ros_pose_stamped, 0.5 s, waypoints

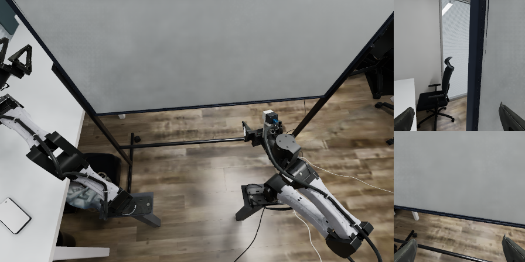R 228 -229 207, 97 22 -14, 22 -98 0, 92. L 408 541 453, 86 -45 25, -47 -89 1, 92. Camera -183 23 896, 49 -3 -87, -7 -100 0
right_pose: {position: {x: 0.2275, y: -0.2289, z: 0.2073}, orientation: {x: -0.751, y: -0.084, z: -0.651, w: 0.071}}
right_gripper: {position: 0.0918}
left_pose: {position: {x: 0.4078, y: 0.5409, z: 0.4529}, orientation: {x: 0.594, y: -0.143, z: 0.768, w: 0.193}}
left_gripper: {position: 0.0918}

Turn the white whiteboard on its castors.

right_pose: {position: {x: 0.2274, y: -0.2293, z: 0.2077}, orientation: {x: -0.751, y: -0.082, z: -0.652, w: 0.071}}
left_pose: {position: {x: 0.4595, y: 0.4608, z: 0.4518}, orientation: {x: 0.562, y: -0.233, z: 0.724, w: 0.324}}
left_gripper: {position: 0.0907}
